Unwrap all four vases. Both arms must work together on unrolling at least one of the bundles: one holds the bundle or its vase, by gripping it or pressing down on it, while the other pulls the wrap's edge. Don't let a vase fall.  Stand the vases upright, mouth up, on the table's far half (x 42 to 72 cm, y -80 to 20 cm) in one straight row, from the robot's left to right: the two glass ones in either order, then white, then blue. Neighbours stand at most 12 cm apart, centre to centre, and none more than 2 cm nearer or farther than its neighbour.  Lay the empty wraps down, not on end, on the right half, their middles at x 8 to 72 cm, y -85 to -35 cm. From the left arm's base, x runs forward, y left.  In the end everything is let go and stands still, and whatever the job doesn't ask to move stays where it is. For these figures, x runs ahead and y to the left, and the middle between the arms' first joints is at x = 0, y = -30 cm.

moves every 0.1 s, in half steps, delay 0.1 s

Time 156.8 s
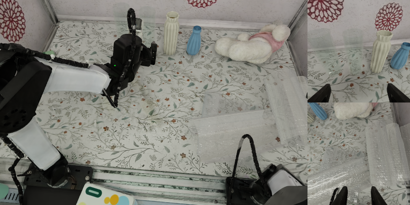C558 R601609320498579562598514485035 L491628392521526594598501478082

hold
hold
hold
hold
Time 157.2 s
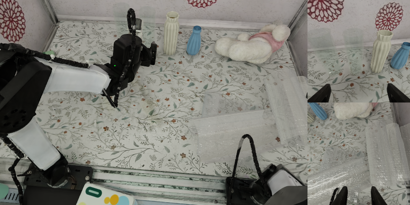C558 R601609320498579562598514485035 L491628391521526594598501478082

hold
hold
hold
hold
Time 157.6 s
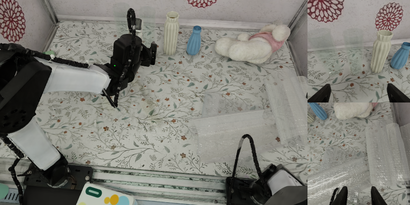C558 R601609320498579562598514485035 L491628391521526594598501478082

hold
hold
hold
hold
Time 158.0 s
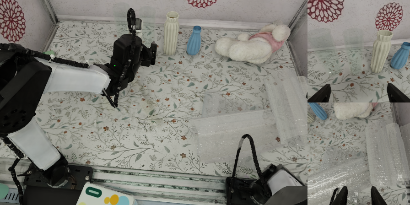C558 R601609320498579562598514485035 L491628391521526594598501478082

done
